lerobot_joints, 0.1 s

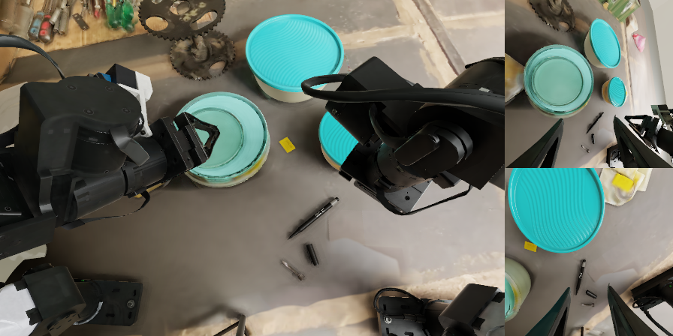R joints 42 82 64 -70 12 78, 207 -172 139, 17 -12 -98, -59 -81 -1, 47. L joints -47 60 47 -30 -10 -64, 235 98 205, 63 -41 -66, 12 -78 61, 66. Camera 56 -3 551, 38 4 -93, 5 -100 -2
{"right_j1.pos": 41.6, "right_j2.pos": 81.7, "right_j3.pos": 64.2, "right_j4.pos": -69.9, "right_j5.pos": 12.1, "right_j6.pos": 77.5, "right_grip.pos": 51, "left_j1.pos": -47.4, "left_j2.pos": 59.7, "left_j3.pos": 46.9, "left_j4.pos": -29.6, "left_j5.pos": -10.2, "left_j6.pos": -63.5, "left_grip.pos": 72}

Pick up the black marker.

{"right_j1.pos": 45.1, "right_j2.pos": 85.4, "right_j3.pos": 62.4, "right_j4.pos": -67.1, "right_j5.pos": 10.9, "right_j6.pos": 88.3, "right_grip.pos": 45, "left_j1.pos": -52.7, "left_j2.pos": 62.3, "left_j3.pos": 44.0, "left_j4.pos": -22.9, "left_j5.pos": -16.3, "left_j6.pos": -72.1, "left_grip.pos": 71}
